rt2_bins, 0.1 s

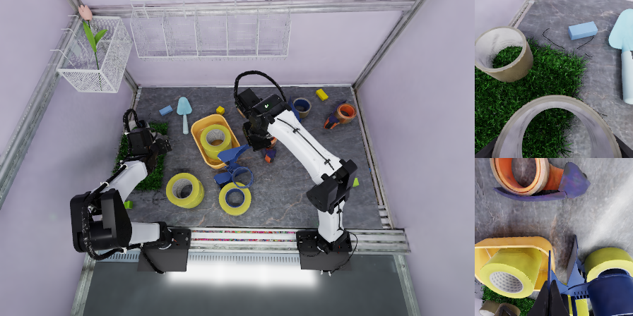R 330 -32 177, 9 13 -99, -92 -37 -13, 3. L 381 379 78, 66 24 -71, 34 -94 0, 87. Camera 0 0 851, 38 3 -93, 2 -100 -3

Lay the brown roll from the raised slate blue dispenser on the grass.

0 128 128 128 128 128 128 255 133 131 118 128 127 130 126
